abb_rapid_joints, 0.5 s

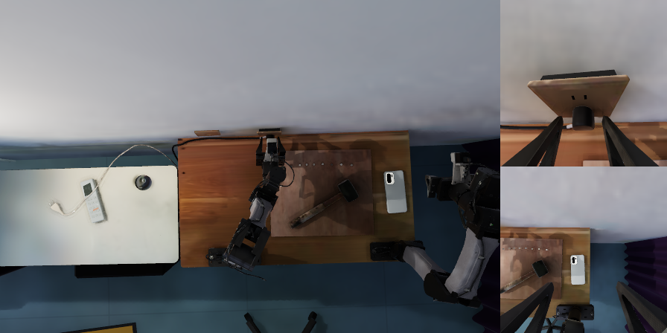R joints -13 76 99 -85 -4 -12, 272 -354 309, 45 -1 -89, 0 -100 2, 92. L joints -28 104 38 45 -25 -10, 432 161 99, 94 -3 -33, -3 -100 1, 57. Camera 271 238 1450, 5 0 -100, -4 -100 0
T_ROB_R: MoveAbsJ [-12.8,76.4,98.8,-85.1,-4.5,-12.0], vmax, fine, tool0;
T_ROB_R: g_MoveTo 92.0;
T_ROB_L: MoveAbsJ [-28.1,103.7,38.3,44.6,-24.8,-10.3], vmax, fine, tool0;
T_ROB_L: g_MoveTo 56.8;

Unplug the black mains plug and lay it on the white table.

T_ROB_L: MoveAbsJ [-28.2,103.7,38.3,44.5,-25.0,-10.3], vmax, fine, tool0;
T_ROB_L: g_MoveTo 0.0;
